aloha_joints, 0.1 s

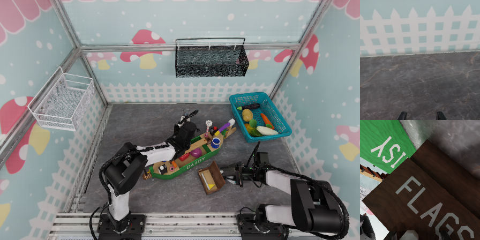R joints -3 77 19 -7 -69 70, 202 -158 82, 19 92 -34, -73 -10 -67, 36. L joints -44 109 66 21 -39 -11, 446 24 179, 96 -4 -29, -5 -100 -4, 24. Camera -118 47 886, 63 0 -78, 0 -100 0
[-0.769, 1.900, 1.158, 0.373, -0.687, -0.194, 0.26, -0.047, 1.345, 0.327, -0.126, -1.198, 1.225, 0.39]

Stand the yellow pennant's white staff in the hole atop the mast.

[-0.769, 1.900, 1.158, 0.373, -0.687, -0.194, 0.26, -0.108, 1.350, 0.378, -0.295, -1.225, 1.086, 0.39]
